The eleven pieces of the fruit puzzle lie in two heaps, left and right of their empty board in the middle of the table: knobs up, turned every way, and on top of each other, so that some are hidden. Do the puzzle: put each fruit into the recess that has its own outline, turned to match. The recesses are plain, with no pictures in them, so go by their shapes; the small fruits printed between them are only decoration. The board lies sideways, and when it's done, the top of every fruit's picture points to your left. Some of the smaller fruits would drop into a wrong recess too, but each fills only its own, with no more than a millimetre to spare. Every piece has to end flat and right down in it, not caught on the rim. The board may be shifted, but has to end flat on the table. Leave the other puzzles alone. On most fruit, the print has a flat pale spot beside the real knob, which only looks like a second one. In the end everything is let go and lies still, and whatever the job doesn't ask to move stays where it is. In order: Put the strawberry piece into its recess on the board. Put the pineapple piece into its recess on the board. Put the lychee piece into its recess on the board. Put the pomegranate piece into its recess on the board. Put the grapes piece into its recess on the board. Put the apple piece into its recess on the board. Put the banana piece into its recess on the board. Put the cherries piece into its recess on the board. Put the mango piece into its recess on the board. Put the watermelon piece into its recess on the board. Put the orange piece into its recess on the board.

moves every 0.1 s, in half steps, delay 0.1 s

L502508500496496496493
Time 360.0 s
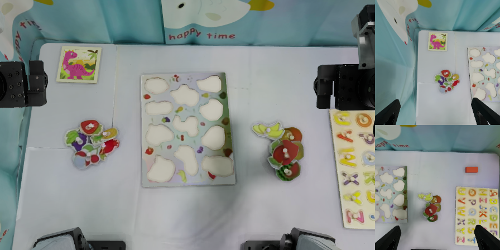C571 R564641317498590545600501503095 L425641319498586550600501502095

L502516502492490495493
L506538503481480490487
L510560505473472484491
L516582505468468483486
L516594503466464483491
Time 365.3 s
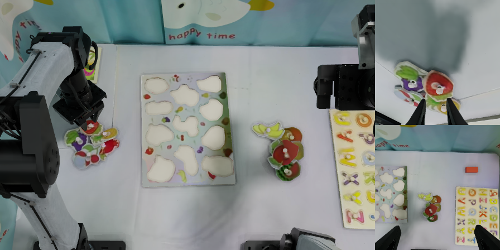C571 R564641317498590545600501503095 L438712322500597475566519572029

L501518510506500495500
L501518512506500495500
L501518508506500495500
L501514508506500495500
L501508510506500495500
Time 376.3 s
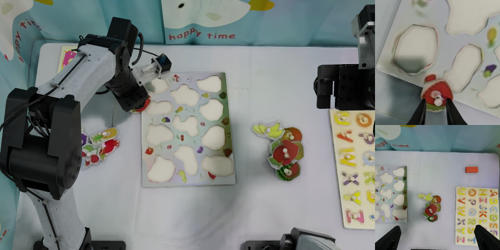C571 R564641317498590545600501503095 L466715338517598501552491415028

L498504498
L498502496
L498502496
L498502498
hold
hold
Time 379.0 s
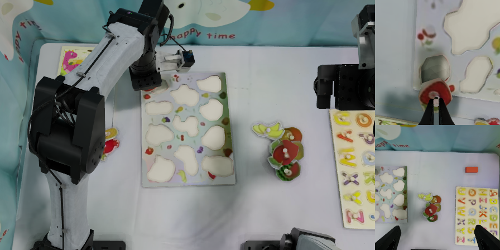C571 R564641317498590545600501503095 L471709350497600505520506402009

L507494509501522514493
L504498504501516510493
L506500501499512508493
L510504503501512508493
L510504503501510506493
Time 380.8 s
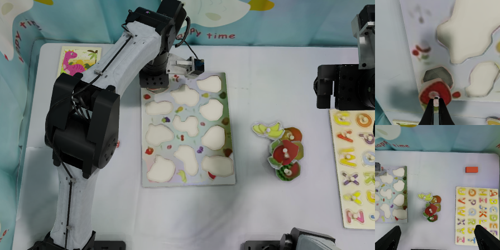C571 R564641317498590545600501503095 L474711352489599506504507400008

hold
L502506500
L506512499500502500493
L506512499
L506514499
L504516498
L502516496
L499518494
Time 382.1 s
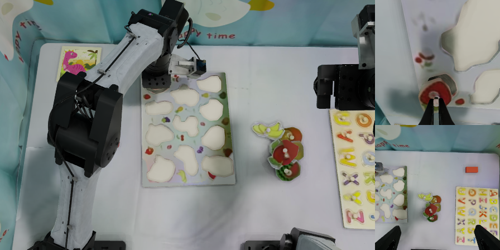C571 R564641317498590545600501503095 L475713353489599508503508400008

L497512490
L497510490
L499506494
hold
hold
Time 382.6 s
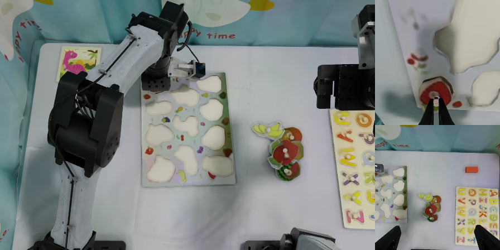C571 R564641317498590545600501503095 L475715352489599506503507400008

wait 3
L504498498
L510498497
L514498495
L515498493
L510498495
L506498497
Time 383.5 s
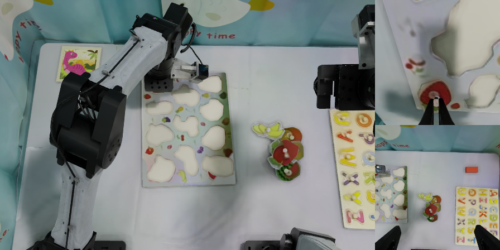C571 R564641317498590545600501503095 L477715351488599507501507400008

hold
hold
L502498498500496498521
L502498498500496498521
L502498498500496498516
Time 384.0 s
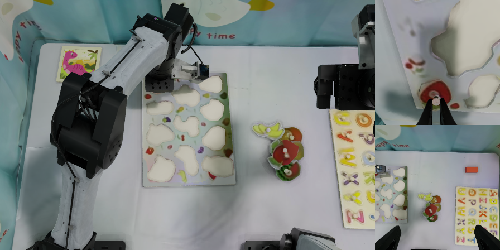C571 R564641317498590545600501503095 L477715351488599507502508400020

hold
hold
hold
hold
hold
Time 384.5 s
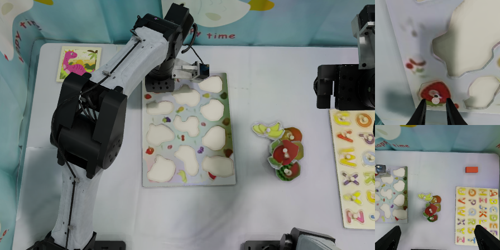C571 R564641317498590545600501503095 L477715351488599507503508400028

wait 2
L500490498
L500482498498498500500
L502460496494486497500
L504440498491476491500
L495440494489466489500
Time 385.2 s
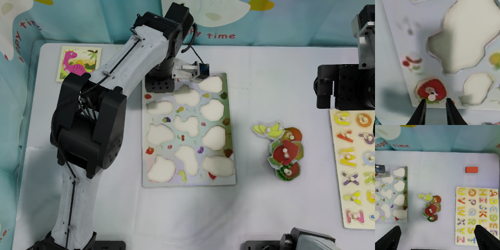C571 R564641317498590545600501503095 L478712350489599505506505400028

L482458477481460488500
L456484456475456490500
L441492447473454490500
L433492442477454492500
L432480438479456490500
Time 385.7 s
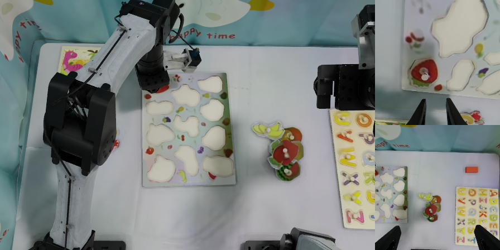C571 R564641317498590545600501503095 L473709344495599491530492405028

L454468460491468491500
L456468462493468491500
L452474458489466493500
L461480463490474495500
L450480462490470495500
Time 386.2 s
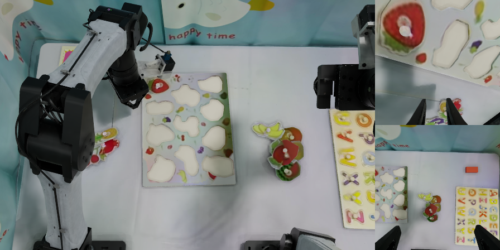C571 R564641317498590545600501503095 L462708334502598479550481416028

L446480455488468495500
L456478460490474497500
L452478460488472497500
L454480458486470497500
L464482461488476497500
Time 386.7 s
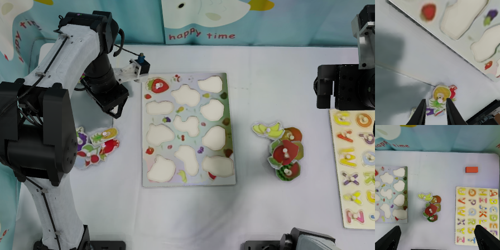C571 R564641317498590545600501503095 L452708327508595471564473428028

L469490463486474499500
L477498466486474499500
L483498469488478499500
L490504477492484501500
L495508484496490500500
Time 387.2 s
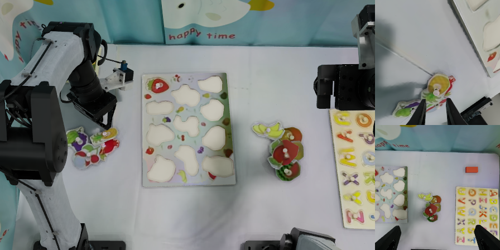C571 R564641317498590545600501503095 L447709320513592464574467442028

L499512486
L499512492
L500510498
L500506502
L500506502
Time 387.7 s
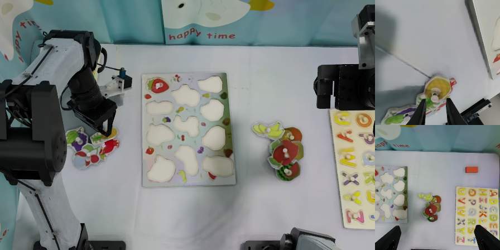C571 R564641317498590545600501503095 L447713317514591461576466445028

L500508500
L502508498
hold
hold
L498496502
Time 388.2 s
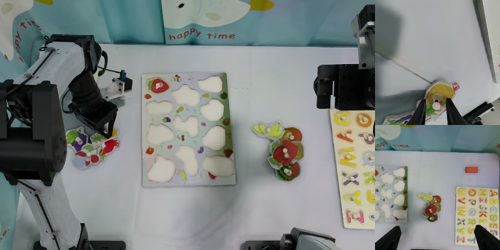C571 R564641317498590545600501503095 L447715317514592462577466445028

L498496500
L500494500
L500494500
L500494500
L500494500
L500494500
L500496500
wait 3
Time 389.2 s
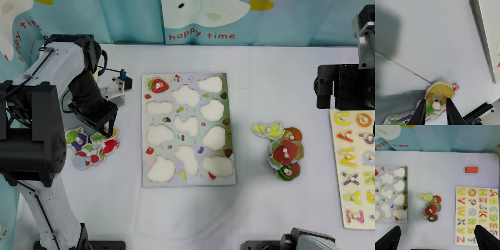C571 R564641317498590545600501503095 L447715317514592463577466445028

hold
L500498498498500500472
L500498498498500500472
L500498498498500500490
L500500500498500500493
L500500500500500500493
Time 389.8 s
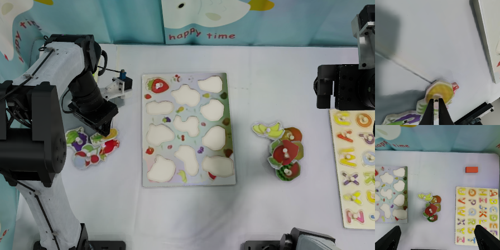C571 R564641317498590545600501503095 L447715317514592463577466445008

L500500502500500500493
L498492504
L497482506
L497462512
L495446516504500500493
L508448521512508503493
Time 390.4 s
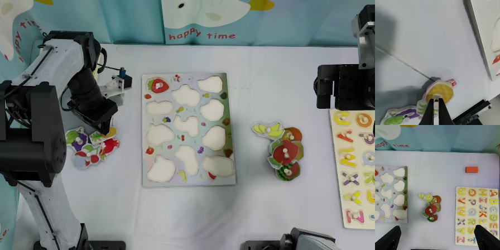C571 R564641317498590545600501503095 L447712318514592463577466445008

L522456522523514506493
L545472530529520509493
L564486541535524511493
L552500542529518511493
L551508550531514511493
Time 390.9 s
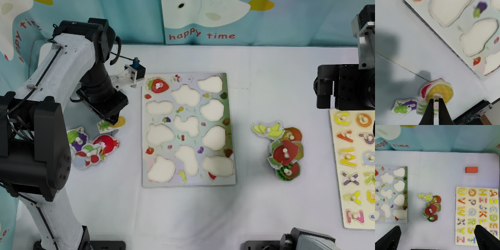C571 R564641317498590545600501503095 L455704322509596473570475433008

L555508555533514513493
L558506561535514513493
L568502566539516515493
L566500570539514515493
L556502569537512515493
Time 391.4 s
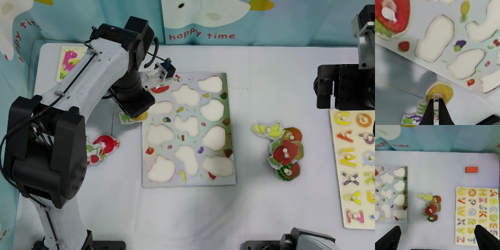C571 R564641317498590545600501503095 L467705327501599488562490422008

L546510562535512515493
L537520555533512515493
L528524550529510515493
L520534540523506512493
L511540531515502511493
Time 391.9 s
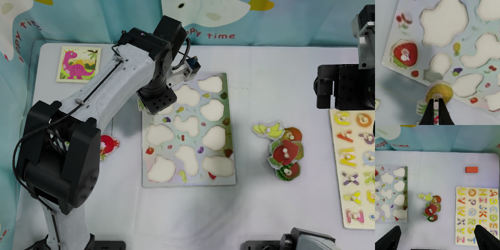C571 R564641317498590545600501503095 L477703334495600506553508415008

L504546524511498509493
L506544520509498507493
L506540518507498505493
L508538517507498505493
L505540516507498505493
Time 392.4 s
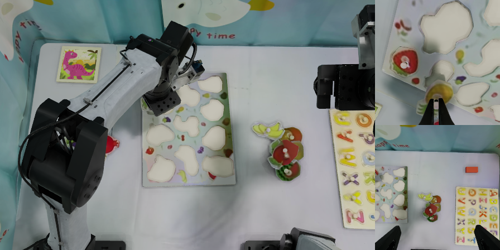C571 R564641317498590545600501503095 L478707335492599509552512415008

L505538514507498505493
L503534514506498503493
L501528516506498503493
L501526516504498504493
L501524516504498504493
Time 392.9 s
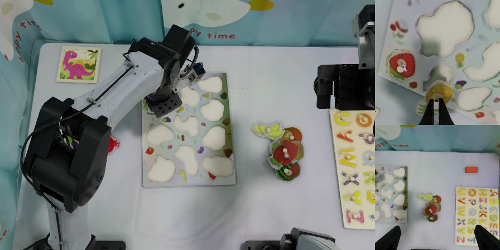C571 R564641317498590545600501503095 L478709335492599509552512415008

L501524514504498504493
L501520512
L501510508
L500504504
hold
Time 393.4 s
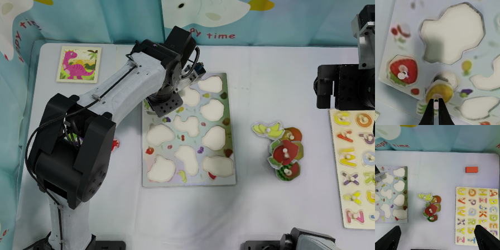C571 R564641317498590545600501503095 L479712337491599511552515416008

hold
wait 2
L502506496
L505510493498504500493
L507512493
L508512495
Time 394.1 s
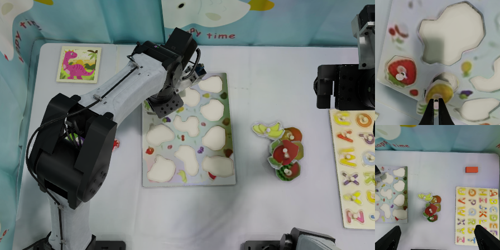C571 R564641317498590545600501503095 L479713337490599511552515416008

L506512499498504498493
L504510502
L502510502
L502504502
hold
